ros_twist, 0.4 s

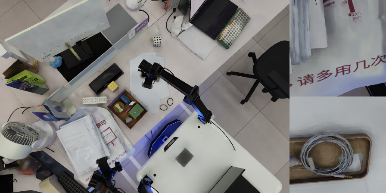R 492 -245 112, 16 -4 -99, 87 48 12, 32. L 270 352 177, 31 -15 -94, -43 -90 0, 87. Camera 307 0 1279, 9 -10 -99, -73 -69 0

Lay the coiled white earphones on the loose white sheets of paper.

right_twist: {linear: {x: 0.044, y: 0.007, z: -0.079}, angular: {x: -0.02, y: -0.01, z: 0.03}}
right_gripper: {position: 0.031}
left_twist: {linear: {x: 0.000, y: 0.000, z: 0.000}, angular: {x: 0.00, y: 0.00, z: 0.00}}
left_gripper: {position: 0.088}
